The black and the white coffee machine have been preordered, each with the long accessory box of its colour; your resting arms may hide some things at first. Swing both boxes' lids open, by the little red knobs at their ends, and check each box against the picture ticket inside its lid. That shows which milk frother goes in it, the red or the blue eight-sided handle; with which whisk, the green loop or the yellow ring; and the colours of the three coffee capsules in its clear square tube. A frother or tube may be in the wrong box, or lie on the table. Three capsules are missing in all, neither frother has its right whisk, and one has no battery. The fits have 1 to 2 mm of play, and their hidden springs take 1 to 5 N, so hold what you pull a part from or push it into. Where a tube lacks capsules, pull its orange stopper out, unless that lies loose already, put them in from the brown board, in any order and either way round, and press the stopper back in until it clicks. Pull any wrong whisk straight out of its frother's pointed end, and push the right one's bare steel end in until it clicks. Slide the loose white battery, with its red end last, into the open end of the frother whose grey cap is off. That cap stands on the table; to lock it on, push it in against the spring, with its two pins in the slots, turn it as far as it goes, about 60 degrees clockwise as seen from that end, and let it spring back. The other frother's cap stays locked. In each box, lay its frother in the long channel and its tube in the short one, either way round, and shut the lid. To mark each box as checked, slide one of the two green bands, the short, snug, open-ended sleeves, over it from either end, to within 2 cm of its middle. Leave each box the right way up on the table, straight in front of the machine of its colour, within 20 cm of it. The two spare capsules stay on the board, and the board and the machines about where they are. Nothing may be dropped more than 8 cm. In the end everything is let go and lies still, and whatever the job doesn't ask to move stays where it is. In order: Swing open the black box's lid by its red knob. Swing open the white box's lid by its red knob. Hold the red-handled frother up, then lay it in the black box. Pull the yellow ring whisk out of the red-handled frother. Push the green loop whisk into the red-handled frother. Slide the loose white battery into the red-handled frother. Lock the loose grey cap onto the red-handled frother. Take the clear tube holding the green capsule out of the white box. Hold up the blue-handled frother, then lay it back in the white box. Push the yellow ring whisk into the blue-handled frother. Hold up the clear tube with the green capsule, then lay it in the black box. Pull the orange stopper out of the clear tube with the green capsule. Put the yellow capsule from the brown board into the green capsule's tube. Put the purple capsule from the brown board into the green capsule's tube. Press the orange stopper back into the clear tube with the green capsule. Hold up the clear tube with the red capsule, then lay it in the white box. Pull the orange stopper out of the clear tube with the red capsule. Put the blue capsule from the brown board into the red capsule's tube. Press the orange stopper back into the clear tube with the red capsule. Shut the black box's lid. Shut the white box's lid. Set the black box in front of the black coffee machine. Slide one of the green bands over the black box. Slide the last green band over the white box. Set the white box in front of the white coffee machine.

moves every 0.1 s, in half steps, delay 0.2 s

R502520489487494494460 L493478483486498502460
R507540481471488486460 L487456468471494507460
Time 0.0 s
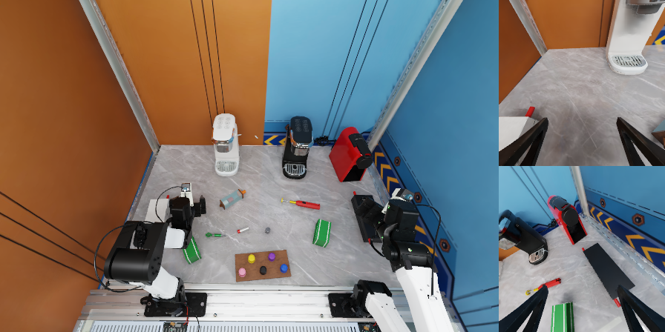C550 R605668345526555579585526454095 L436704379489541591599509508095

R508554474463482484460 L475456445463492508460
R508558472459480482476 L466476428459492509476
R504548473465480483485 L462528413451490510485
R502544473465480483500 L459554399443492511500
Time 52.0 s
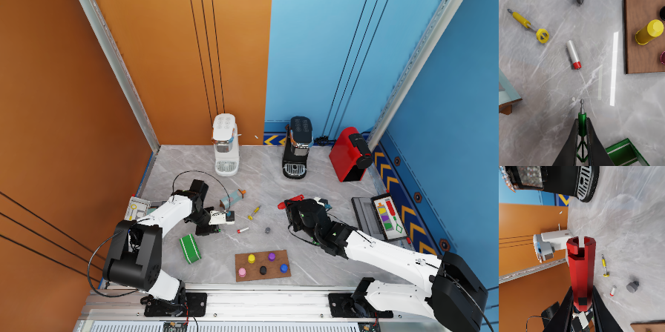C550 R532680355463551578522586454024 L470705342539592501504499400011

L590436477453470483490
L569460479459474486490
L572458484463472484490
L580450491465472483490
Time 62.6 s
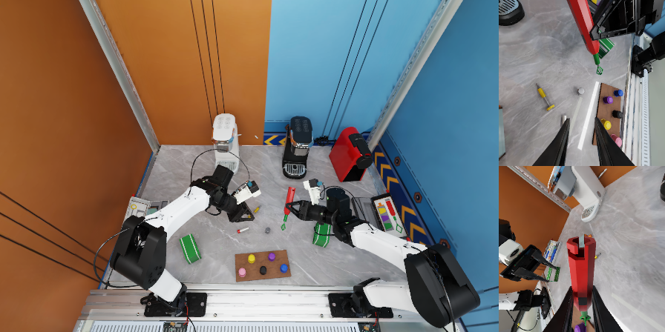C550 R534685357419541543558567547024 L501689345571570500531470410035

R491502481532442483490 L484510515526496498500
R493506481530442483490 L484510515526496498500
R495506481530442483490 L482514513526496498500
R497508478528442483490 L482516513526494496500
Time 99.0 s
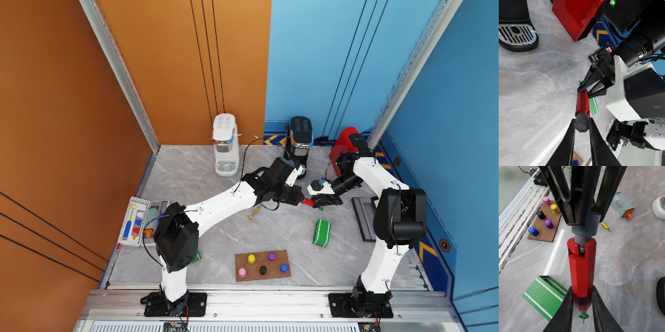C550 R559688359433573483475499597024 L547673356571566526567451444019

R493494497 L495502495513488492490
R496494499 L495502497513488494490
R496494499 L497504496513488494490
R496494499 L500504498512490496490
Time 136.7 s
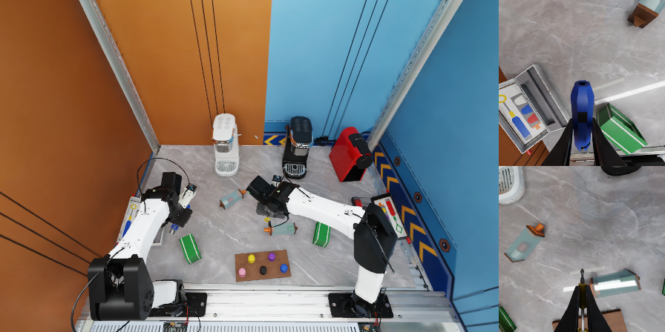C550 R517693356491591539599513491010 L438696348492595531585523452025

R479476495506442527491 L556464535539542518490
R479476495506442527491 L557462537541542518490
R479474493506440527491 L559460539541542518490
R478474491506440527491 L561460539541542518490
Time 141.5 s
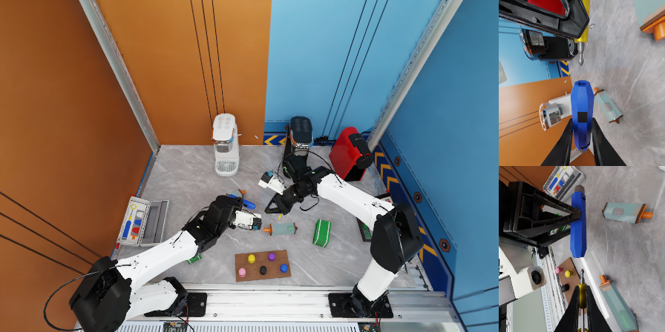C550 R513681348431571487537550578010 L491683358539550577479586454025

R484494503
R485494506
R486496512
R488500512
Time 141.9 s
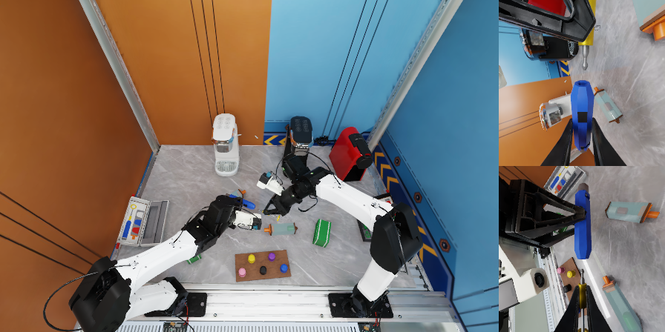C550 R511680347431571487536550578010 L491683358538551577479586454025

R492502513
R496502511
R498502511
R498502511
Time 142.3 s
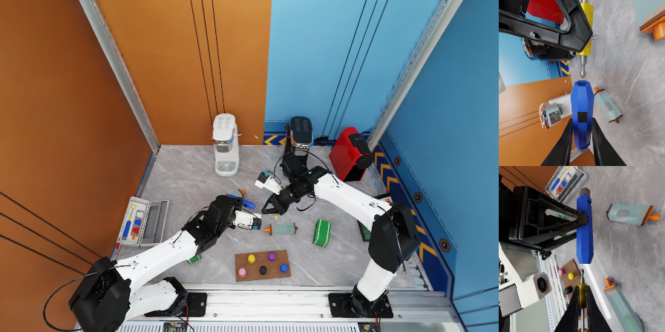C550 R510680347431571486537551578010 L491683358538551577479586454025

R498502511
R497502509
R499502506
R499502504
hold
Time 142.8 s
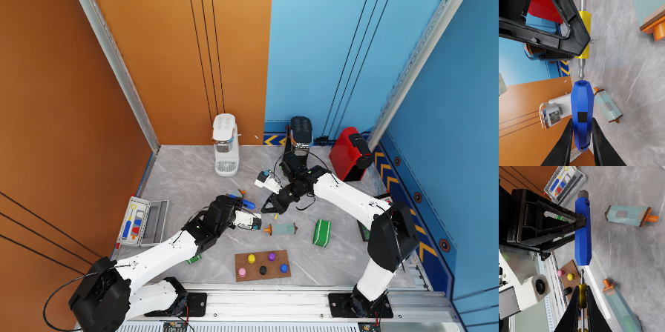C550 R510680348431571487537550578010 L491683358538551577479586454025

hold
hold
hold
hold
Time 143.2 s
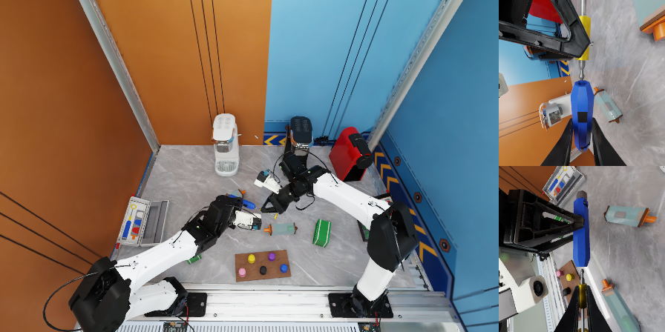C550 R509680348431572488537549579010 L491683358538551577479586454025

R496498501
R492498503
R489498506
R489500508
R487502508
R485500506498500498491
R485502506
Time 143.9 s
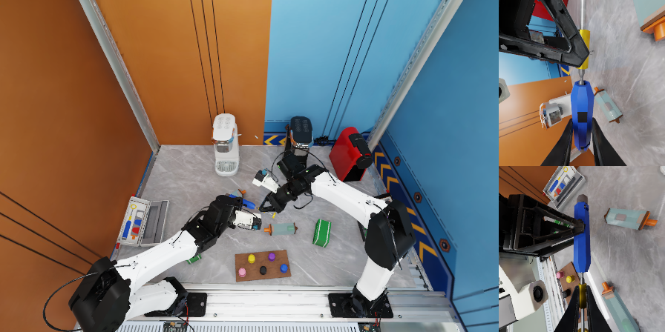C550 R507680350431572488537549579010 L491683358538550577479586454025

R487502506499500496491
R487502506
R485502506 L504502499
R488502504 L506502497
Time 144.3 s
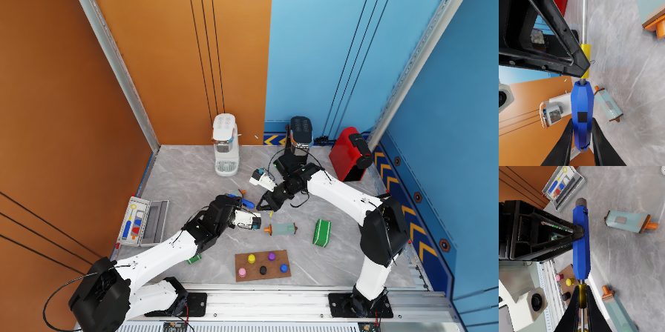C550 R505680351432573487538549579010 L490683359537550578479586454025

R492500503 L508502497
L506500499
L504500499
L504500499
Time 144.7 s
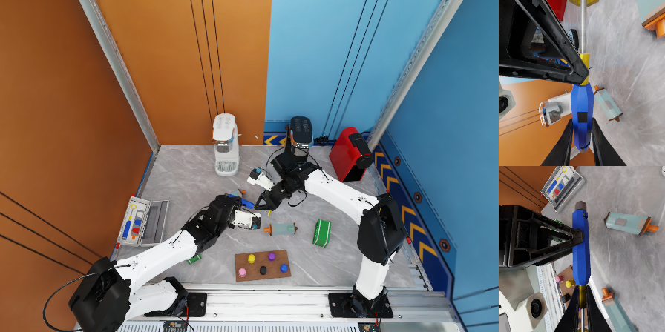C550 R504680351433573487538549579010 L490683359537551578479586454025

L504500499
L504500499
L504500499
L504500499
L504500499
L504500499
L504500499
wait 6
R498500500500498500538
R498500500500498500538
R498498500500498500528
R503500495 L488504504501494504490
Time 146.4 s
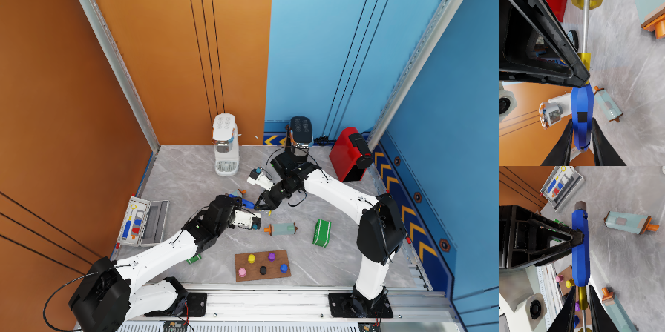C550 R503681352433573487538549579046 L492682358541550576479587454025

R505500493 L483506505501490506490
R505500493 L483506505501490506490
R505500495 L485508505499492506490
R505500495 L486506504499494504490
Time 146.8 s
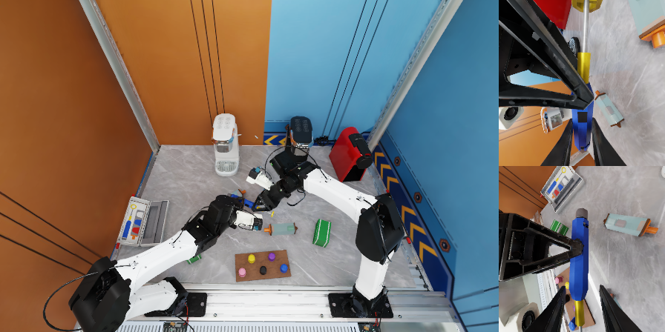C550 R503681352433573487538549579047 L493682358542549576479587455025

R503498495 L490508502499496504490
R524478498 L492508501
R547460501 L494508499
R567448501503496495500 L475512496489486496490
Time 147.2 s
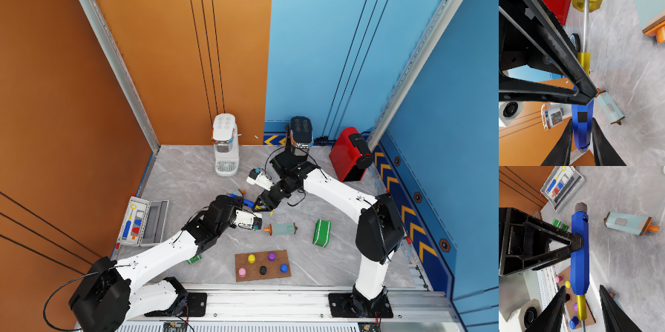C550 R504681351434573486538549579047 L492682358539549578480587455025

R584442503507492493500 L456516491482472491490
R566458493509486491500 L439516488475462484490
R546482484510484488500 L427512487474454480490
R531504479508484485500 L423510488474450478490
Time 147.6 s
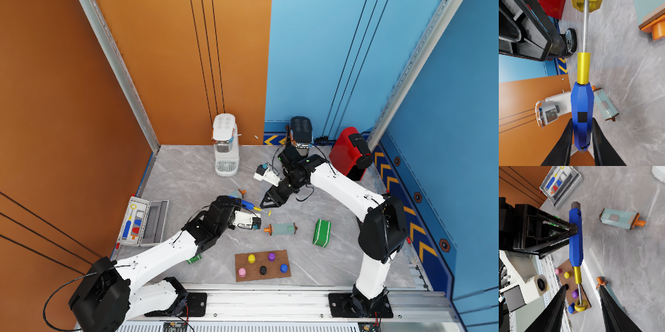C550 R513675354436575486537546580047 L488685357533554577485584448025

R526514484509486482500 L425512486472450478490
R524514488509486482500 L427510485472450478490
R521516493512486484500 L429506485474450478490
R519518495512486484500 L429506485474450478490
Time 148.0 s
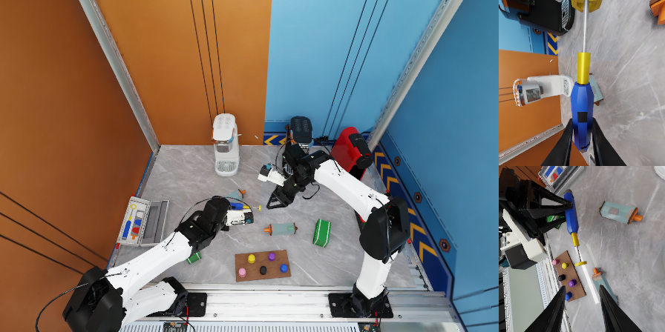C550 R517676351442580484533541585047 L475688356518564575509575434025

R519524495509486482500 L428508483474450478490
R519526493509486482500 L428510483474450478490
R517528495509486480500 L430510481474450478490
R520530497509486480500 L434510478474452478490
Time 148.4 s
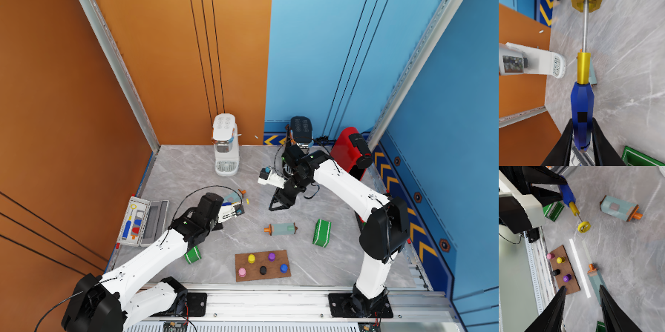C550 R518677351447583485530535589047 L466689355506571570530566431025

R520532497507488481500 L438510478472454476490
R520532497507488481500 L439512475472456476490
R519534495507488481500 L441516475470456475490
R521536495507486479500 L443520473470456475490
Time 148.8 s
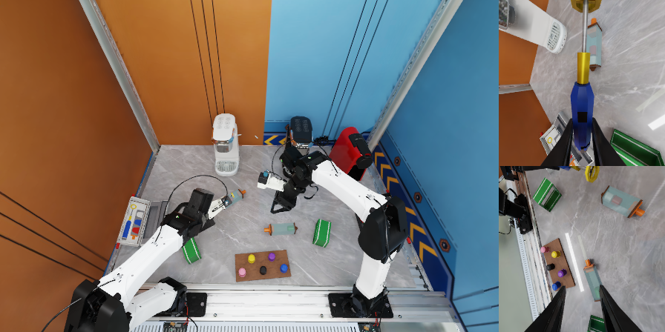C550 R520680350454588486525528593047 L453690353495579561556553436025

R523538492507486479500 L445522472468458475490
R525540492504488477500 L449522472470458475490
R525542490504488477500 L449520472470458475490
R527544490504488477500 L451518471470458475490
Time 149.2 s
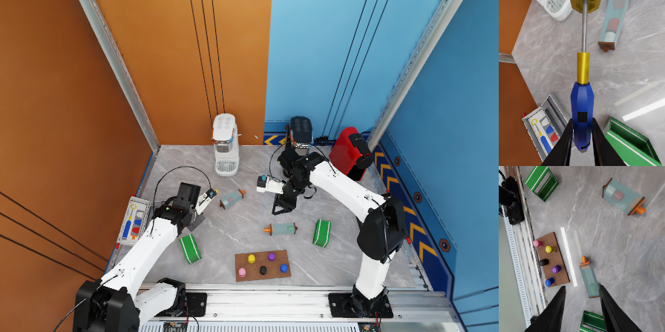C550 R521682350460591488521522595047 L443693352489586550573541445025

R526546488502488475500 L451518471470458475490
R527544490504488477500 L453516471470458475490
R525542492504488477500 L452518469470460475490
R527542490504488477500 L454518469470460475490
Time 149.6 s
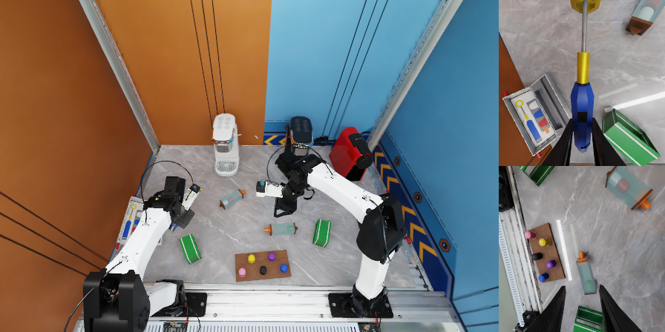C550 R523686349467594490516516597047 L432695350487593535588527461025

R525540492506486477500 L454518467470458475490
R527542492506486477500 L456516467469458473490
R525540494507488479500 L456514467469458473490
R526540496507488479500 L458514466469458473490
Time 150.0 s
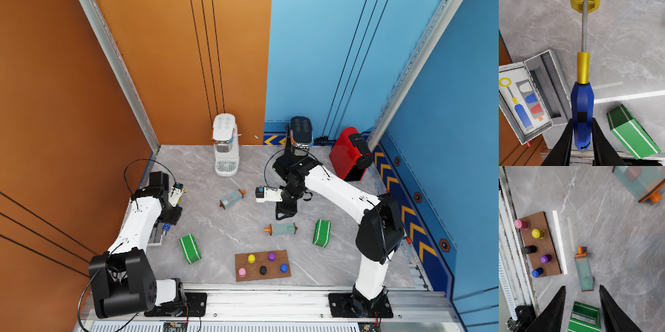C550 R525690348476597491510512599047 L420698348490598519598513484025

R526540496507488479500 L462514468469458473490
R526540496507488479500 L473528472474466474490
R526540496507488479500 L482540477478474477490
R526542496509488478500 L497546482485486482490
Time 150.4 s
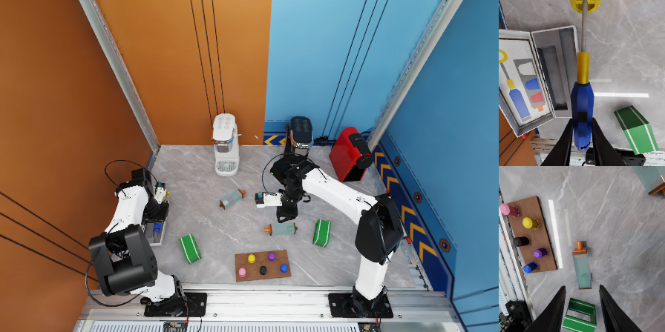C550 R527693347483598493505508600047 L411700347495600508600505502025

R526544496509488480500 L504544489490492485490
R524538496505490483500 L509530492494498489490
R522536498506492485500 L509530492494498491490
R520532501508492487500 L511532490494498491490
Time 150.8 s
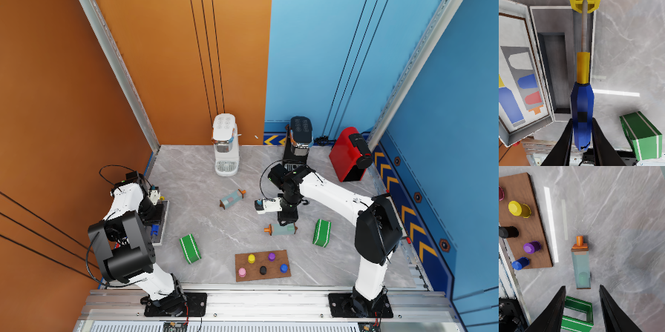C550 R529697346490599495499505600047 L408705347498600504600502508025

R522538497506492485500 L511532490494498489490
R519528495504494487500 L512528486492498489490
R518524497504496489500 L510522486492500489490
R518524497504496489500 L512520486492500491490
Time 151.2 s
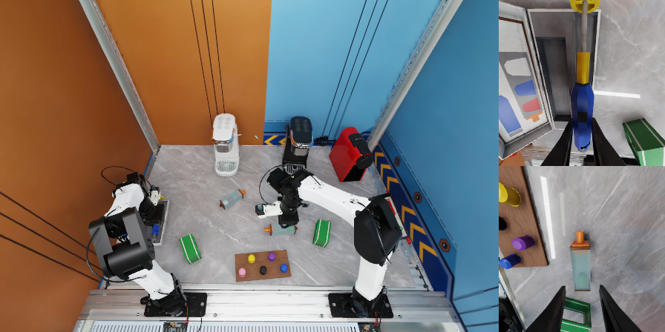C550 R530701346494600498495502600047 L407709349498600504600502509025

R519528495504494487500 L510520486494500491490
R519528495504494487500 L510520488494500491490
R517524495504496487500 L510520486492500489490
R518520497502498489500 L514518484492500489490
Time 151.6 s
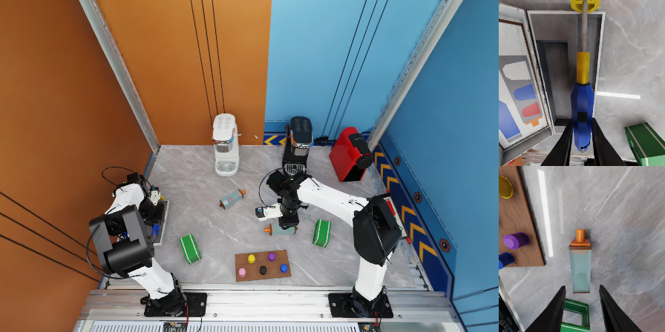C550 R531703346497600499492500600047 L406710350498600505600502509025

R516516497503498491500 L513514482492500489490
R515514495501500492500 L516510483492500491490
R515514495501500492500 L515508481492500489490
R515512494501500492500 L515510481492500489490
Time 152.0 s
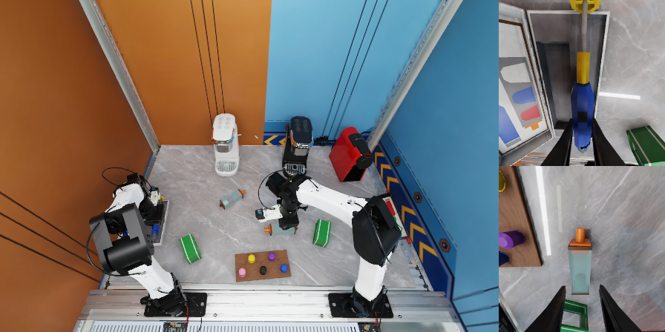C550 R531704346498600501491499600047 L406711350498600504600502509025

R511510494499500494500 L515508481492500489490
R508506497 L515508481492502491490
L514506484493502493490
L510504486495502495490
